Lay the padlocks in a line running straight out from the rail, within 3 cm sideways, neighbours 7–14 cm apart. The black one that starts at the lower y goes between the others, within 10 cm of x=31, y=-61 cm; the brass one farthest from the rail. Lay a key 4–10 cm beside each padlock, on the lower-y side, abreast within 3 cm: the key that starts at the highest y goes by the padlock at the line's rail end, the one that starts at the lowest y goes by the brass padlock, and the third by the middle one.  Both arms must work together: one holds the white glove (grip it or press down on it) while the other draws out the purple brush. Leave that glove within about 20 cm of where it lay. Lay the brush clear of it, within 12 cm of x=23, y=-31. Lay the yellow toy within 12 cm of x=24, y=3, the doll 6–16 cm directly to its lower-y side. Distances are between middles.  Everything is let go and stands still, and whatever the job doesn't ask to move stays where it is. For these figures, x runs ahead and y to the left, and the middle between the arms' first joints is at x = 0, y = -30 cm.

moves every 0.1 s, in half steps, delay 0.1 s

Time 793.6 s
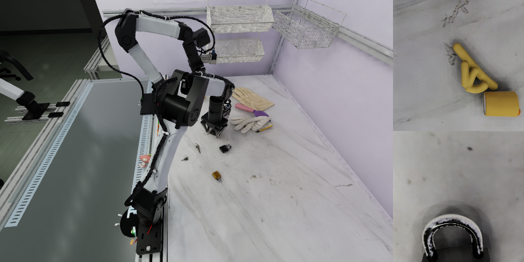C547 R520653388497600496577500436050 L507627470532594508523501403065

R507512504502500497481
R506512501502500497490
R505512503502500497490
R505512503501500498491
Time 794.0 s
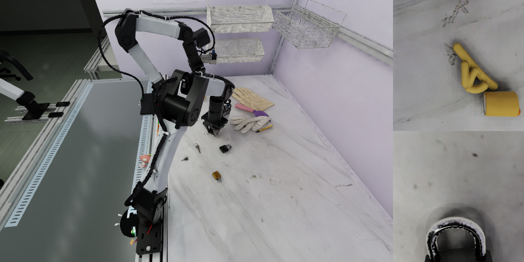C547 R520653389497600497577500436033 L507627470532594508523501403065

R505490503
R505470503
R504446486
R504422472
R504422460
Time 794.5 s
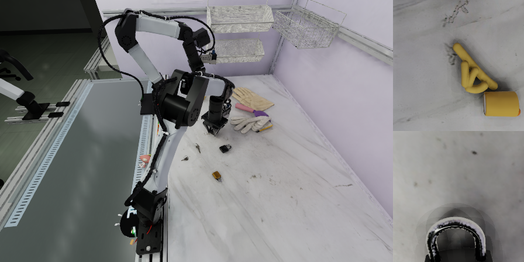C547 R519653388497600497577500436033 L507627470532594508523501403065

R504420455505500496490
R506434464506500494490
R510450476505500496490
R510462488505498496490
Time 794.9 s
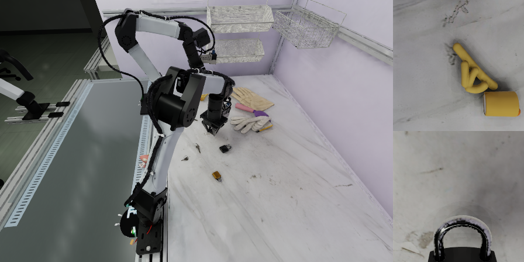C547 R518647383497600497577500436027 L507627470532594508523501403065

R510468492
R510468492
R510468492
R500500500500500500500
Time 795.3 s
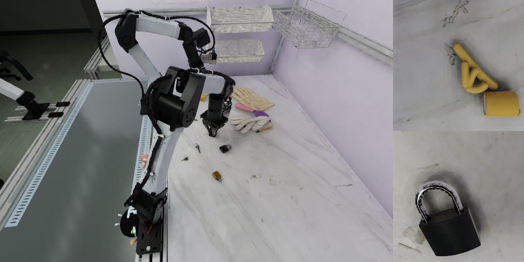C547 R518646383497600497577500436022 L507627470532594508523501403065

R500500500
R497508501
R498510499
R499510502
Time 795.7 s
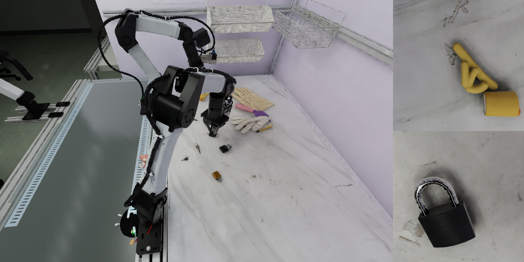C547 R519644383498600498577501436022 L507627470532594508523501403065

R499510502
R499510502
R500514507500488500536
R500518512500476500536
R502524520500456500519
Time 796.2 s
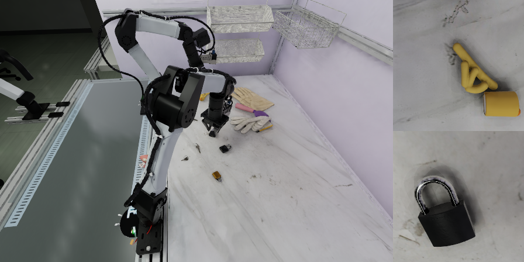C547 R519644382498600498578501438047 L507627470532594508523501403065

R503530525498442499500
R506544528498450499500
R504556528501464498500
R500552523501478498500
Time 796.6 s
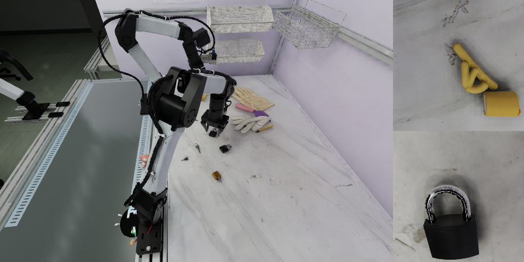C547 R520647384497600497589501455057 L507627470532594508523501403065

R499548521501486498500
R496540514500490500500
R495536508498494499500
R492532505
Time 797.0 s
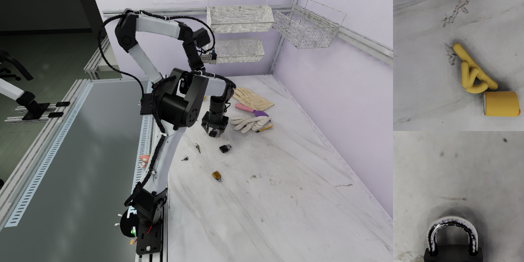C547 R520651386498600498592501461057 L507627470532594508523501403065

R493530503
R492526505
R492524505
R493524503
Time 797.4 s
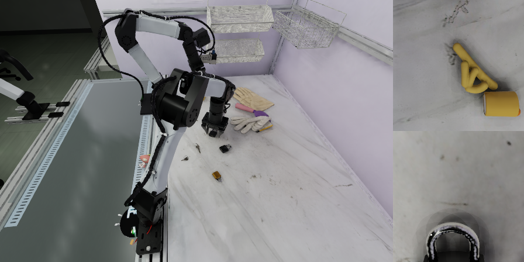C547 R520652386498600499592501461057 L507627470532594508523501403065

R493524503
R493522500
R496514500
R497514498
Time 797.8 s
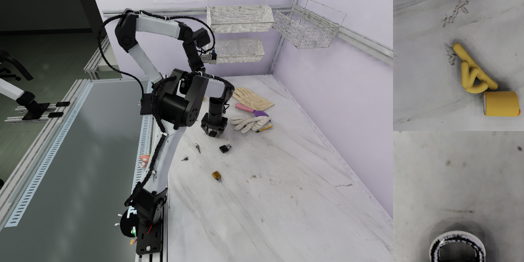C547 R520653387499600498592500462057 L507627470532594508523501403065

R496514500
R496514500
R496514500
R496512500
R496512500
R496514500
R496514500
R496514500
R496514500499500502465
R496512500499500502465
R497512498499500502481
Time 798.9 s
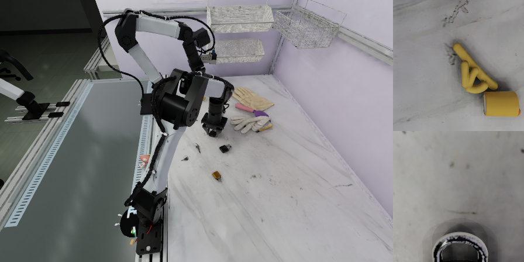C547 R520653387499600498593500462037 L507627470532594508523501403065

R498512496496500502491
R498512496498500503491
R498512496498500503491
R498490496
R498470496
R498450480
R498428466
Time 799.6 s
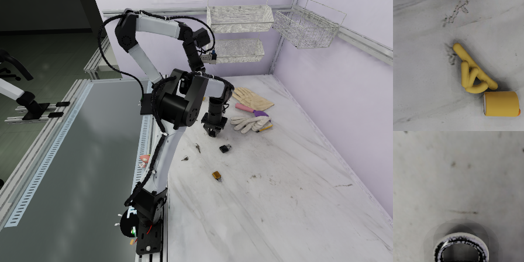C547 R520653387498600497593501462032 L507627470532594508523501403065

R499428457
R500426455
R504432467508502495490
R510446480508502495490
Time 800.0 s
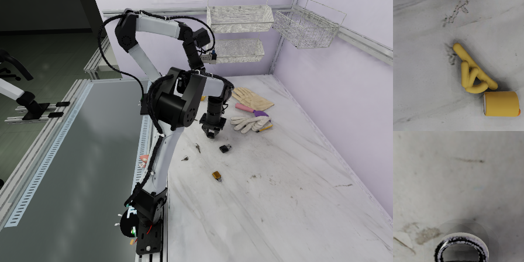C547 R517650381497600494593501464032 L507627470532594508523501403065

R510456492505502496490
R510460495505502496490
R509460496505502496490
R509460496507502497490
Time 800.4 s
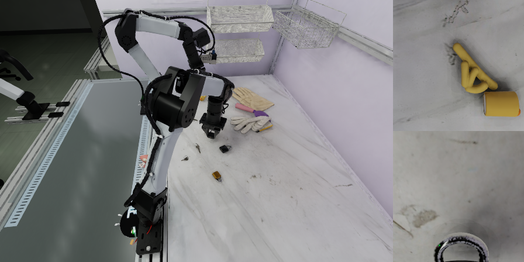C547 R517648380497600495593501464032 L507627470532594508523501403065

R510462499507502497490
R509468501507502497490
R505480503
R502492504
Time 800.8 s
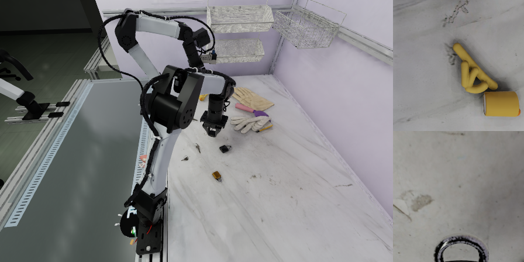C547 R518644379498600497593501463032 L507627470532594508523501403065

R502500504
R502502504
R502502504
hold
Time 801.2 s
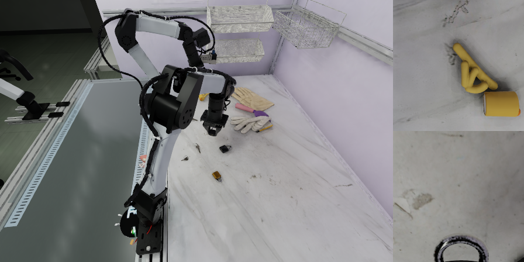C547 R519643380498600497593501463032 L507627470532594508523501403065

hold
R500504500
R500504500
R500504500
R500504500
hold
R498502470500510500490
R495502440500518500490
R490498385500542500490
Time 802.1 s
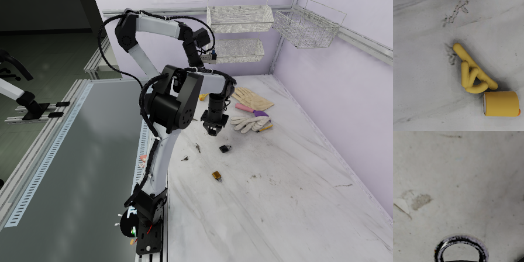C547 R518644378498600497593501462032 L507627470532594508523501403065

R489488352501562498490
R491482341503582495490
R493486342504592493490
R492494344503598495490
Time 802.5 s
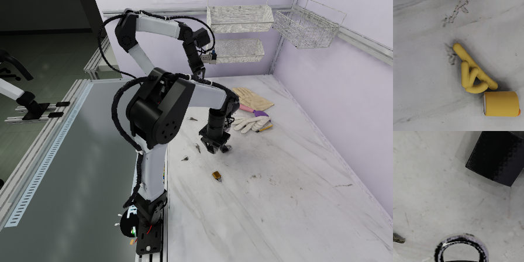C547 R516642353496600496577500437032 L507627470532594508523501403065

R488500342502600497490
R485508339501594498490
R482518337501588498490
R483548369500566500490
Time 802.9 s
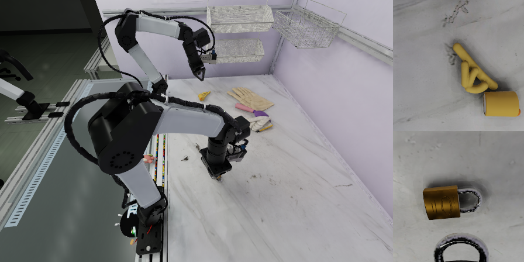C547 R515641325498600498536499407032 L507627470532594508523501403065

R485576403500546500490
R493580455500522500490
R501570484501508498490
R509544501
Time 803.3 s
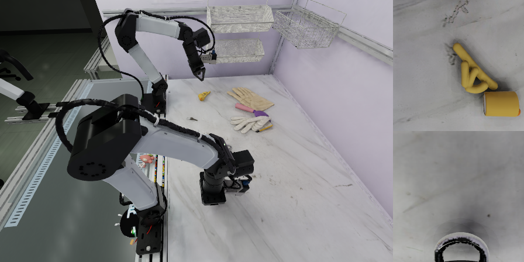C547 R511649309496600498511498401032 L507627470532594508523501403065

R508528503
R502518501
R496516500
R489518498
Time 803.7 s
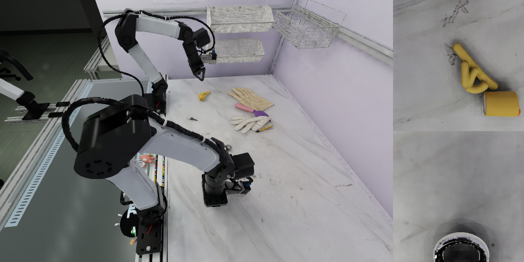C547 R514652309500600499511499401032 L507627470532594508523501403065

R488518497
R488514497500500504522
R494508499501500503522
R493508500501500503516
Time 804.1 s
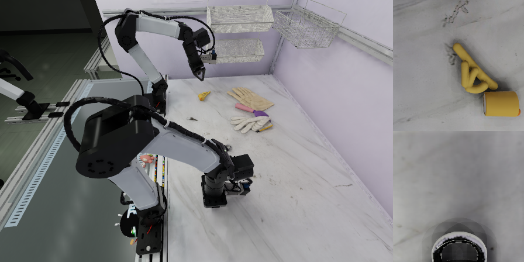C547 R513653309499600498510498401044 L507627470532594508523501403065

R492508505
R492508505
R492508505
R492508505
R492508505
R492508505
R492508505
R492508505
R492508505
R492508505
R491508504
R491508504
R491508504
R491508504
R491508504
R492508505
R492480505
R493452507
R506428544502492504505
R522412582502486501505
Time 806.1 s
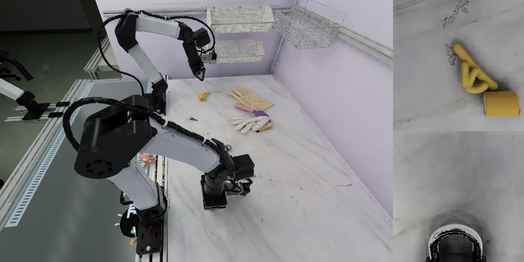C547 R513651309498600498511498401054 L507627470532594508523501403065

R529430627502478501500
R526460646499476506500
R523484651496474510500
R529492653496472507500
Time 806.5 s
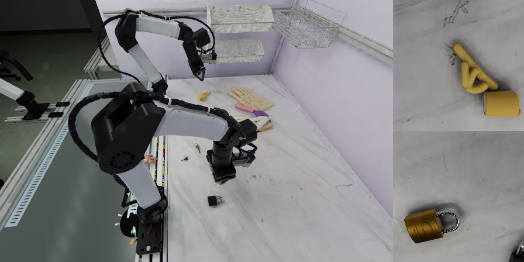C547 R520641330500600500528500404057 L507627470532594508523501403065

R535488652498474503500
R536486653499474502500
R526488620499482502500
R515492589496490502500
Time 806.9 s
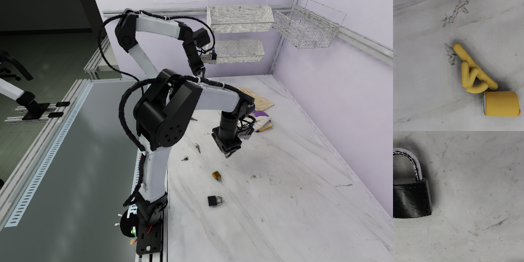C547 R528640356500600500544500410057 L507627470532594508523501403065

R499494539495498504500
R493494515494502506500
R488494500495502504500
R491494499
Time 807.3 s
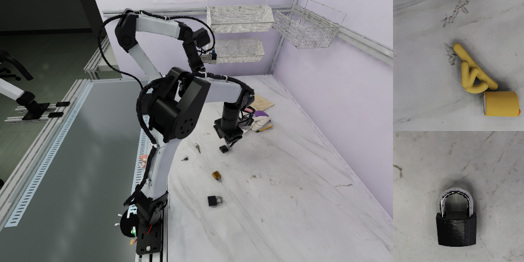C547 R530640364499600500548500412057 L507627470532594508523501403065

R493494503
R493494503
R495496504
R495498504
